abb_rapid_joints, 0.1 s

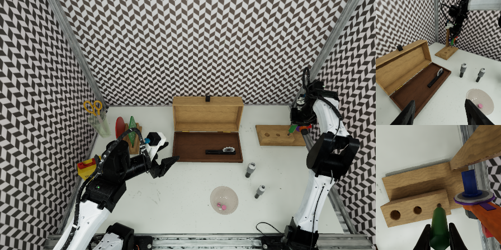R joints -17 128 124 -68 -1 -3, 486 -440 142, 28 -7 -96, -22 -97 0, 22. L joints -20 44 45 -17 34 11, 236 125 305, 56 -79 -26, -82 -58 -1, 64. Camera -119 57 879, 63 1 -77, 0 -100 -2
T_ROB_R: MoveAbsJ [-16.8,127.6,124.1,-68.5,-1.1,-2.8], vmax, fine, tool0;
T_ROB_R: g_MoveTo 21.8;
T_ROB_L: MoveAbsJ [-19.7,44.1,44.7,-17.3,33.5,11.1], vmax, fine, tool0;
T_ROB_L: g_MoveTo 64.1;

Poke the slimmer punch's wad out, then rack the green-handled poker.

T_ROB_R: MoveAbsJ [-16.6,126.0,120.7,-65.7,-0.7,-2.9], vmax, fine, tool0;
T_ROB_R: g_MoveTo 0.0;
T_ROB_L: g_MoveTo 64.8;
